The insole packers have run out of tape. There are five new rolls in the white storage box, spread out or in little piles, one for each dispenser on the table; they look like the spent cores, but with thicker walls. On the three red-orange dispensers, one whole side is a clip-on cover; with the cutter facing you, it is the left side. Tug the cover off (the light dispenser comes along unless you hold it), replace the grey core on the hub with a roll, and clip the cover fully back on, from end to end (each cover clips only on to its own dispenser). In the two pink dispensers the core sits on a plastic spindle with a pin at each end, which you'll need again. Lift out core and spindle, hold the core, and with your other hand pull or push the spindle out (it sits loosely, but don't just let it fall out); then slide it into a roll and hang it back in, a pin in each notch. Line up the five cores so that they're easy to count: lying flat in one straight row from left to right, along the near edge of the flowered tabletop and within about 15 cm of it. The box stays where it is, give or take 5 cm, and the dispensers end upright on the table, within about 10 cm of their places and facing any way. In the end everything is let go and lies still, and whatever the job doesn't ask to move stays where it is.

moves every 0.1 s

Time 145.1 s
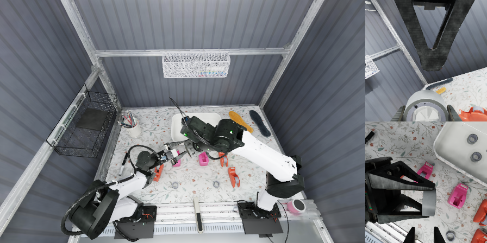C551 R506643332470586542586505551019 L504653339591477535542551425043

R499510511501507496500
R497509511502505497500
R497508511502504497500
R497508511502503496500
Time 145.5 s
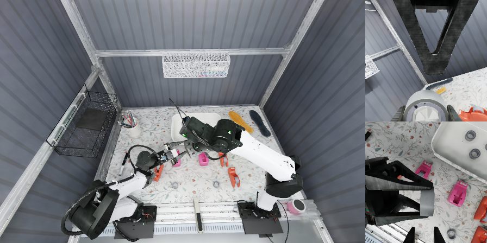C551 R506644333471586542587506549019 L504653339591477535542551425043

R497507511503503496500
R497507511503503496500
R497505510503503497500
R498504510503502497500
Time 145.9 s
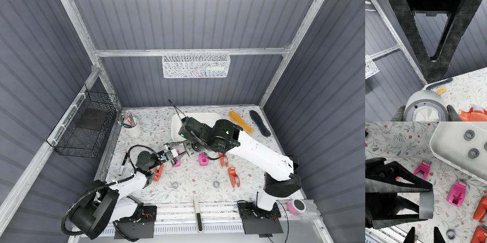C551 R506645333473586543588504548019 L504653339591477535542551425043

R498503508502502498500
R499501506
R500499503
R500498502
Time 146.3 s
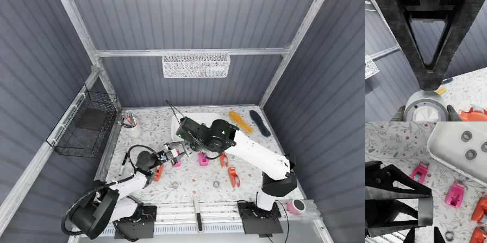C551 R505646335475586544588502547019 L504653339591477535542551425043

hold
hold
hold
hold
hold
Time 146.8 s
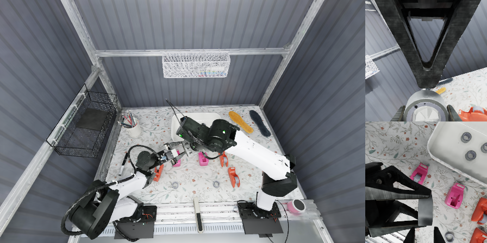C551 R505646335475586545588502547019 L504653339591477535542551425043

R499506503499500501516
R499510505498500502516
R498510505498500502509
R497507503498499503500
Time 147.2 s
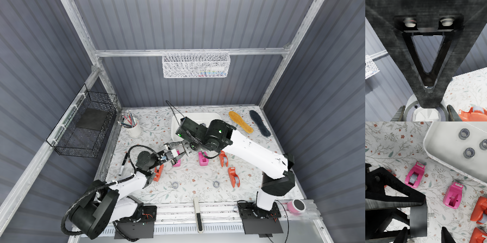C551 R506650337477587544590501545035 L504653339591477535542551425043

R495501500499498504500
R495503500499497504500
R495504500499497503500
R496504500500497503500
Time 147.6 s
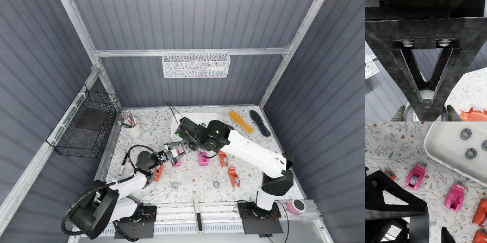C551 R505652339477587544589501545035 L504653339591477535542551425043

R496502500500498504500
R497500498500498504500
R498496497500498504500
R499492497500498505500
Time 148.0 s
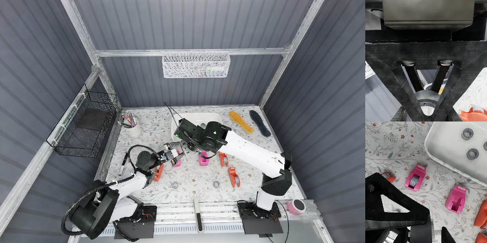C551 R504654339477587544589501545035 L504653339591477535542551425043

R500492496500498504500
R500493496499498504500
R501493496499498504500
R501494496499498503500
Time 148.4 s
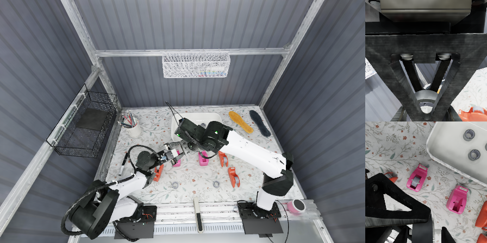C551 R504653339475586544589503546035 L504653339591477535542551425043

R501496497
R499499498
R499502499
R499502500
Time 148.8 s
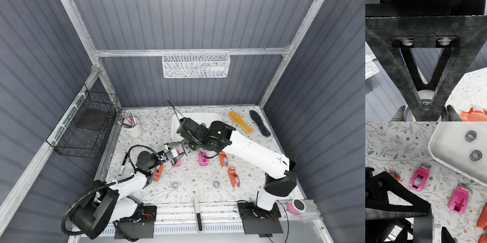C551 R504652338473586543588505547035 L504653339591477535542551425043

R499502500
hold
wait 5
R500501501500500500465
R500501501500500500465
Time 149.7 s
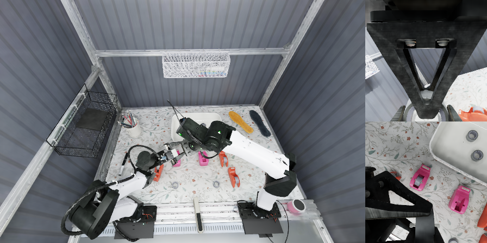C551 R503652338472586543588505547018 L504653339591477535542551425043

R501501501501501499483
R501501501501501499483
R501501501501501499483
R501501502
R501501502
R501501502
R501501502
R501501502
R501501502
R501501502
R501501502
R501501502
R501501502
hold
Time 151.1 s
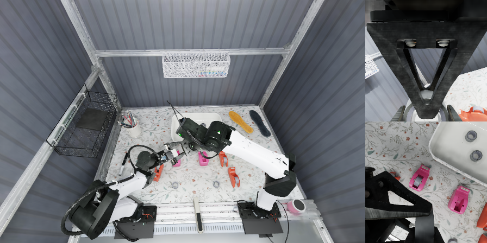C551 R503652338473586543588504547018 L504653339591477535542551425043

hold
hold
hold
L500499500501500500514
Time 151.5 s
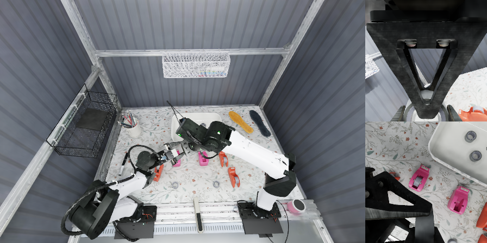C551 R504652338473586544588503547018 L504653339591477535542551425045

L500499500501500500513
L500499500500500500509
R499499496498498502490
R499499496498498502490
R499499496498498502490
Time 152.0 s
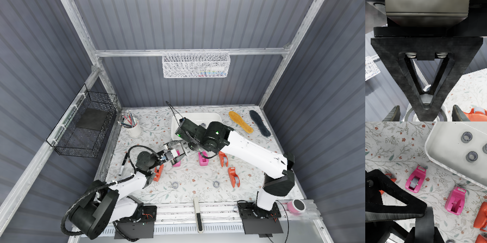C551 R504653339476586545589501545018 L504652338591476535542552425055

R499498495498498502490 L495502498
R498497495498498503490 L490502495
R499496496499499502490 L487503492
R499496498 L484506493
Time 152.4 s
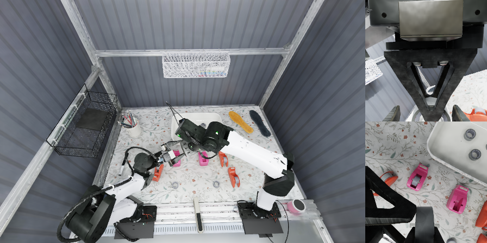C551 R504654339475587543589503546018 L501650336590474534543553427055

R500495499 L485508493497500501500
R500495500 L485509493496501501500
R509507504496501501490 L491509495496501501500
R517519508491503501490 L495508498496501502500
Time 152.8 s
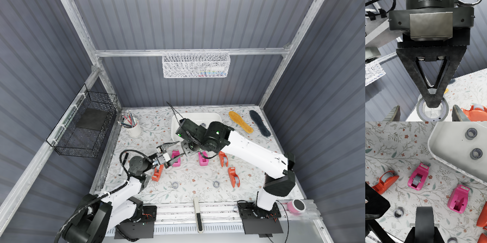C551 R505655339475587541589504546018 L497650334590474534543554427055

R524530512487505500490 L499508500496501502500
R516524509490503500490 L499508501496500501500
R511526507490502501490 L499508502496500501500
R512528506489502502490 L499508502496500501500
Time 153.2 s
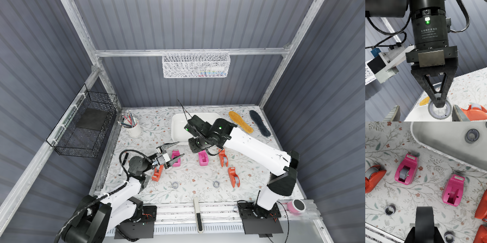C551 R513664342478592532592508538018 L497651334591475534542553426055

R517534508486503502490 L499507502496500501500
R513525508489503502490 L500506502497500501500
R511525507489502503490 L500504501
R511528506489502504490 L500502501
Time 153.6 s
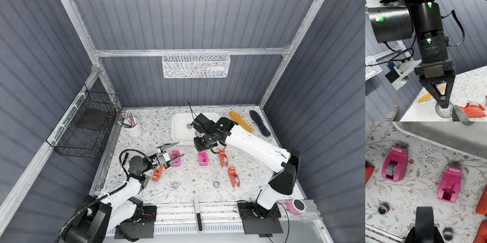C551 R520673346479595522594514531018 L497652334591477534541552425055

R515536506486503504490
R512527506489503503490
R509526506489503505490
R508530506489503506490
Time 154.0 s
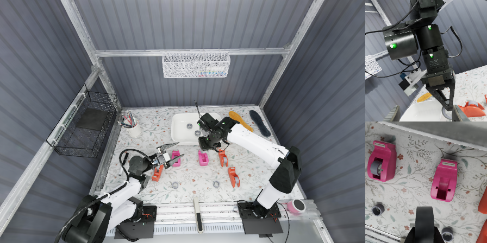C551 R526682348477596513595520523018 L497653334591477534541551425055

R510538505486503506490
R511539505486504505490
R506536505488503506490
R502536503489502505490
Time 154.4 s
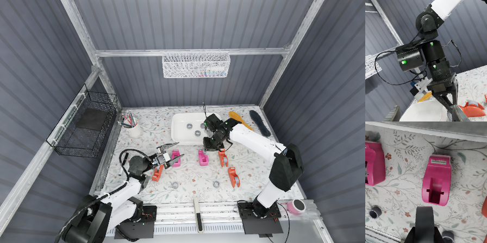C551 R531691350472596504595527513018 L497653334591477534541551425055

R500534501489501504490
R499528500491501503490
R498524499493500502490
R499522498494499501490
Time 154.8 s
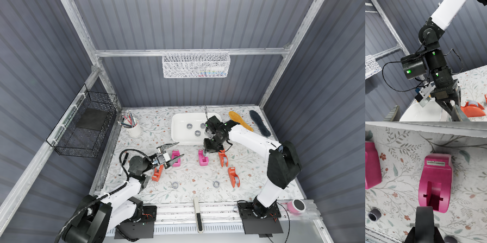C551 R531696351468595500594532509018 L497653334591477534541551425055

R499521497495499500490
R499522497495499499490
R500522496495499499490
R500522497495499499490
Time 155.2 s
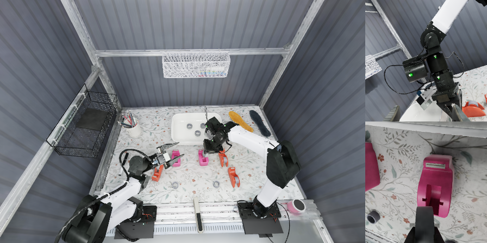C551 R531699351467595499594533509018 L497653334591477534541551425055

R500521497495499499490
R500518497495499498490
R500515496495499498490
R500514496496499498490
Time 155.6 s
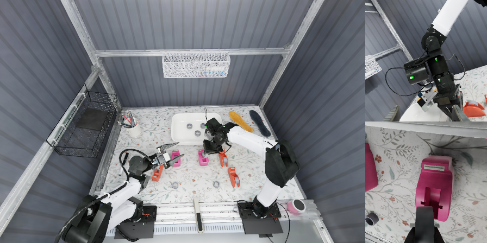C551 R531701351467594499594533509018 L497653334591477534541551425055

R501513496496498498490
R501513495496499498490
R501512495496499498490
R501508496497499499490
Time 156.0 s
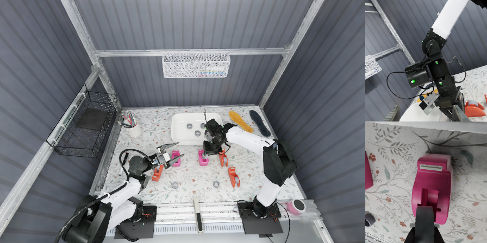C551 R531704351469595496595532508018 L497653334591477534541551425055

R500503498
hold
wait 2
R500502499
R500504499500498499490
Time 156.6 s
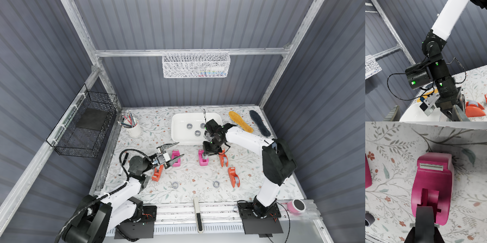C551 R531704350469595495594532509018 L497653334591477534541551425055

R499506498
R498507499501497499490
R500506500
R501505501
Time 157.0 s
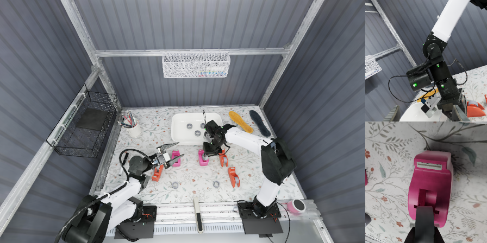C551 R531706350469595494594531510018 L497653334591477534541551425055

R503505502
R504504503
R502504503502500499490
R500504503502500498490
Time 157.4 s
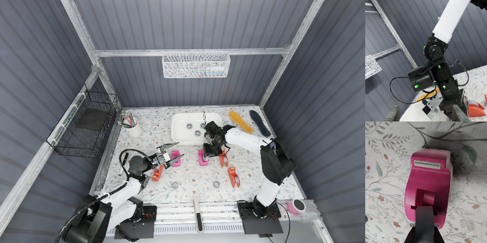C551 R532707349470595494594531512018 L497653334591477534541551425055

R499504503502500497490
R499505503502501497490
R499505503502501492490
R498505502503501488490
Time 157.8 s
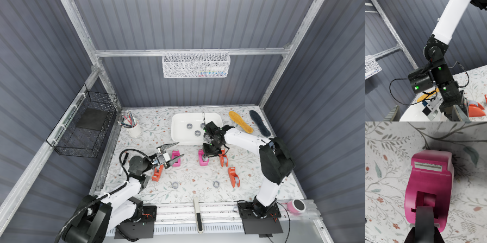C551 R531709349471596494595529512018 L497653334591477534541551425055

R498503503503501485490
R498501504504502484490
R499501503504502483490
R500501503504503483490
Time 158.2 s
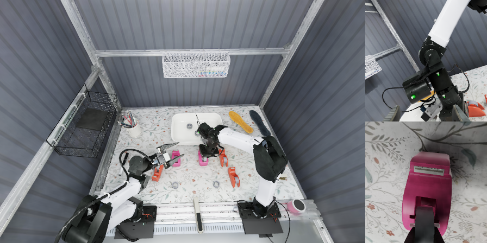C551 R530710350485599496598515514018 L497653334591477534541551425055

R500499503504503483490
R500499503504503483490
R501498502503502487490
R502497502503502491490
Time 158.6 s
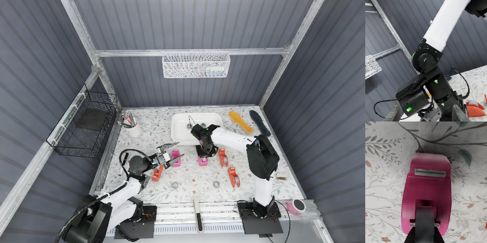C551 R529710350498600498599503514018 L497653334591477534541551425055

R503497502502502495490
R503497502502502496490
R503497502502502496490
R503497502502502496490
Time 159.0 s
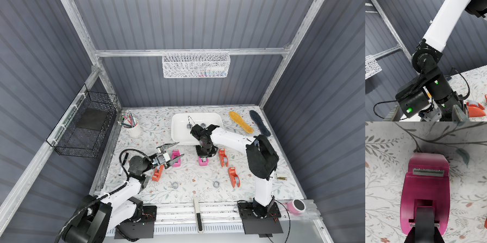C551 R529710350499600498599501513018 L497653334591477534541551425055

R502497502502501497490
R502498502
R502498501
R501499501
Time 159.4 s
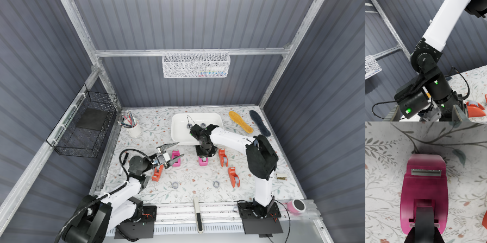C551 R529709350501600499599499512018 L497653334591477534541551425055

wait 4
R500501500
R500502500
R500503501
R500504501
R500505501
R500506501
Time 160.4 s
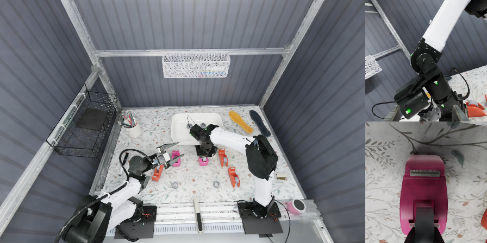C551 R530710350502600500599498512018 L497653334591477534541551425055

R499507501
R499508501
R499508500
R500507500
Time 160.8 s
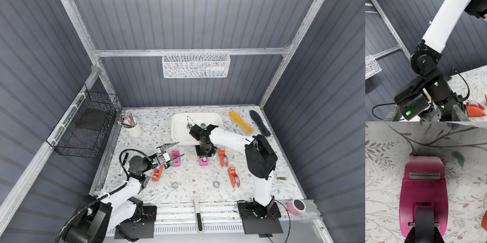C551 R530710351503600500599498512018 L497653334591477534541551425055

R500506499
R500506499
R500506499
R500506499
R499505499
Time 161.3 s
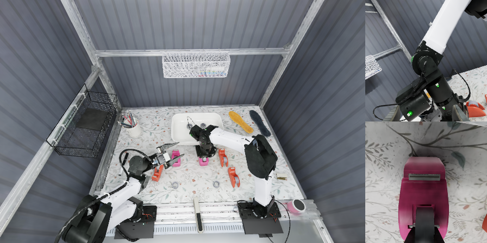C551 R530711350502600500599498512018 L497653334591477534541551425055

R499502499
hold
hold
hold
hold
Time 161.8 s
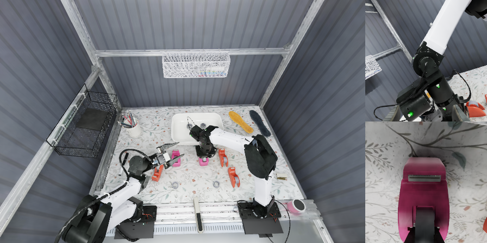C551 R530712350502600500599498512018 L497653334591477534541551425055

R499500499499500500517 L500500500500500500475
R499500499499500500517 L500500500500500500475
R500500500499500500515 L500500500500500500485
hold
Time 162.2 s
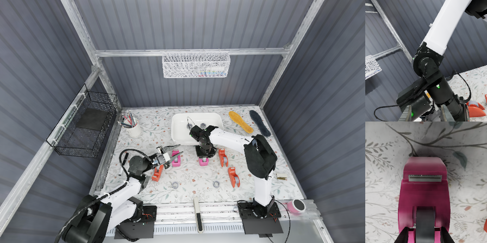C551 R530712350502600500599498512033 L497653334591477534541551425031

hold
hold
R500488500 L499504502493495502500
R500477501 L498509505487491503500
R501468500 L497513508481487505500
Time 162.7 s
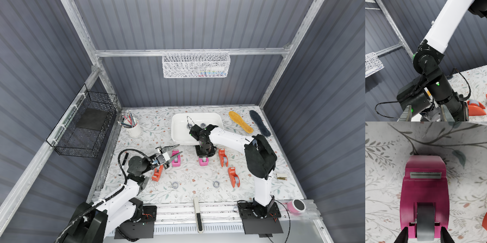C551 R529709351502600499599498512034 L496651334590478539544549425031

R503464499 L498521512477485507500
R514471487 L497530516472484509500
R522475477 L496535517470483510500
R528482472 L495536516470482510500
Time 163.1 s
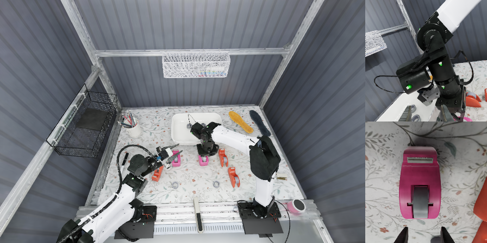C551 R532704347503600498599497512034 L496654336585492553552537423031

R529488471 L494535515470482509500
R518492482 L493534513471482509500
R508494492 L492533513472482509500
R500494500503500502500 L491531511472482508500
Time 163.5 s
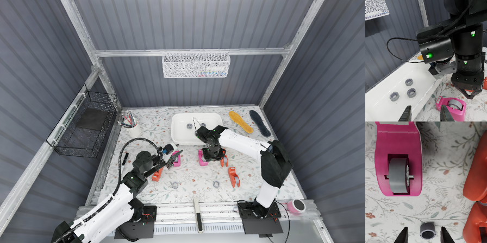C551 R538702341504600497599496512034 L495661340576512564561522424031

R500494501503500502500 L491529509473482508500
R500494501503500502500 L490529508473483508500
R500494501503500502500 L491530507473483508500
R500494501502500502500 L490530507474483508500
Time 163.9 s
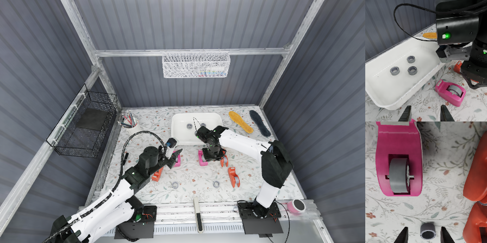C551 R538702341504600498599497512034 L494667343564534569571510430031

R500495501 L491529505474483508500
R500497501 L490527504475483507500
L490524503476483507500
L490525502476483507500
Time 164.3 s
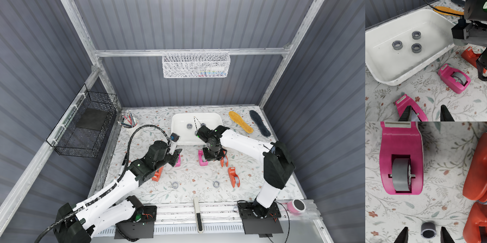C551 R538701341502600499599498512034 L493673345550554567580500440031

L490525500476483508500
L490526499476483508500
L489526498476483508500
L489526498476484508500
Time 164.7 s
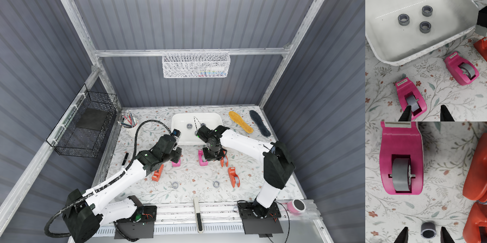C551 R538701341502600499599498512034 L492679347537572560588494453031

L488525498476484508500
L488525497476484508500
L487525496475483508500
L487526495475483508500
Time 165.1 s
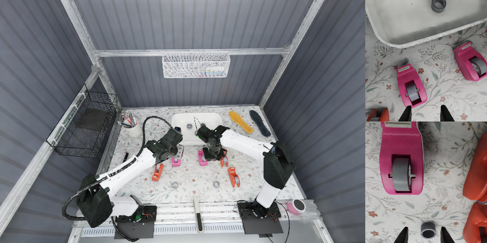C551 R538701341502600499599498513034 L491684349524585547594491468031

L487526494475483508500
L488526492475484508500
L488525491474484508500
L488525490474484508500
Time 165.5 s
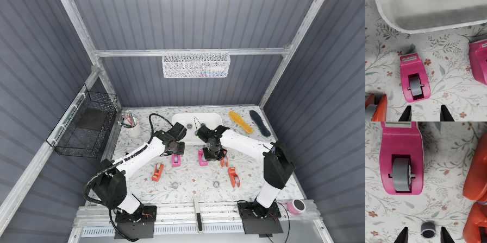C551 R538701341502600499599498513034 L490691351512595530598492484031

L488526489474484508500
L488527487474485509500
L489525486476487508500
L490522485479488507500
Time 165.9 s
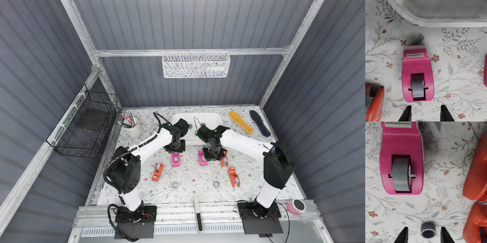C551 R538701341502600499599498513034 L489698353504599512600496499031

L491517484484491506500
L491514484488494505500
L492512485491496504500
L492512487492497504500
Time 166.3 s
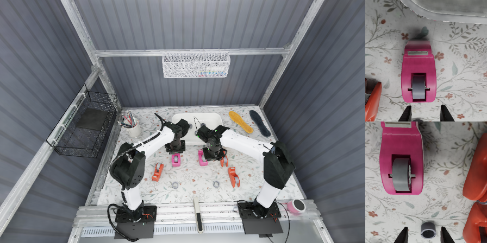C551 R538701341502600499599498513034 L489701352502600505600497504031

L492514488493497504500
L492516488493498504500
L492514488494498504500
L492513488494498504500
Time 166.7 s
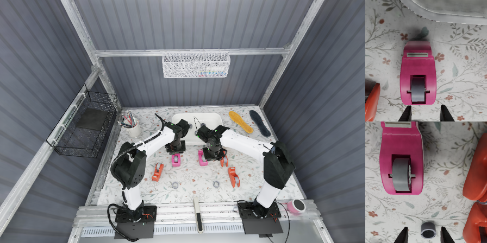C551 R538701341502600499599498513034 L489702352502600505600497504031

L492512487494498504500
L491511487494498504500
L491511487493499504500
L491510487493499504500
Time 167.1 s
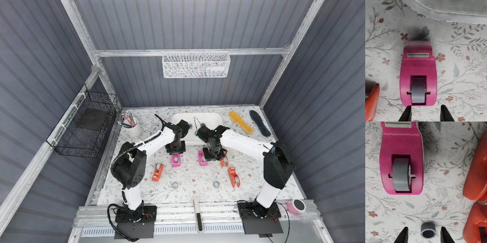C551 R538701341502600499599498513034 L489703351502600504600498505031

L492508488494499504500
L493505490495499503500
L496502493497499502500
L498501497
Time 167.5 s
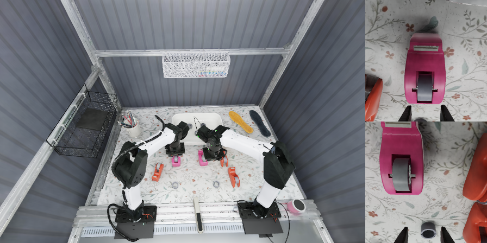C551 R538701341502600499599498513034 L487705349499600499600501506031

hold
hold
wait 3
L501505500
L501509500500501500500
